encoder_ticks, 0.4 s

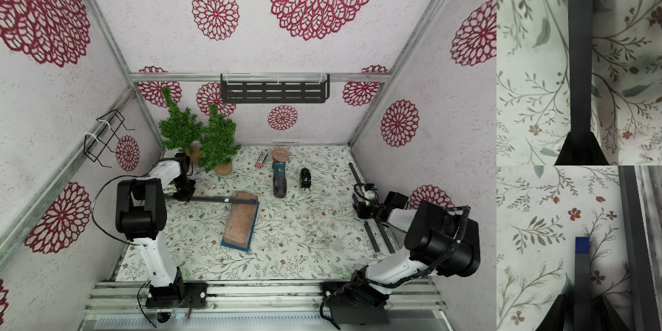R joints -35 100 38 5 -21 -28, 334 -462 14, 65 0 -76, 1 -100 0, 35. L joints 4 115 81 -57 -3 -76, 363 333 44, -1 4 -100, 98 -20 -2, 14. Camera -56 59 795, 63 0 -77, -1 -100 0
1648,3181,2477,2102,1806,1730,35,2089,3355,2968,1400,2019,1181,14

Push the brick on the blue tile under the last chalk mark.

1658,3078,2503,1967,1792,1722,70,2093,3361,2973,1424,2015,1202,0
